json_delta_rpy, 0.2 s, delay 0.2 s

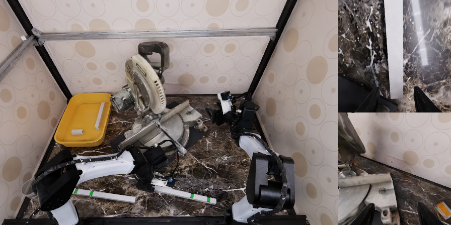R 455 -273 218, 83 49 -26, 50 -86 -1, 61. L 161 13 40, -6 -16 -98, -97 26 2, 51. Camera -129 -65 882, 64 0 -77, -1 -100 -1

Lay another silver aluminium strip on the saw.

{"right": {"grip": 0.64}, "left": {"position": {"x": 0.1, "y": -0.1, "z": -6.7}, "rotation": {"roll": 0.1, "pitch": -0.2, "yaw": 0.0}, "grip": 0.52}}
